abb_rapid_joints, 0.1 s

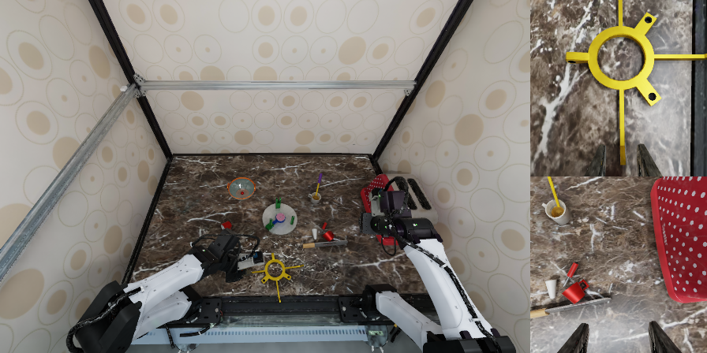R joints 2 53 53 -58 5 7, 238 -311 189, 53 -6 -85, -11 -99 0, 51. L joints -39 59 22 -26 25 40, 124 112 47, 5 -58 -81, -100 -9 0, 25. Camera -120 66 885, 63 -2 -77, -2 -100 1
T_ROB_R: MoveAbsJ [1.9,53.4,53.5,-57.9,5.5,7.3], vmax, fine, tool0;
T_ROB_R: g_MoveTo 51.4;
T_ROB_L: MoveAbsJ [-38.8,59.3,22.0,-26.1,24.8,39.6], vmax, fine, tool0;
T_ROB_L: g_MoveTo 24.7;

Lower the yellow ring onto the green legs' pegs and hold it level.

T_ROB_R: g_MoveTo 50.4;
T_ROB_L: MoveAbsJ [-38.5,56.7,19.1,-21.8,27.0,37.6], vmax, fine, tool0;
T_ROB_L: g_MoveTo 25.2;
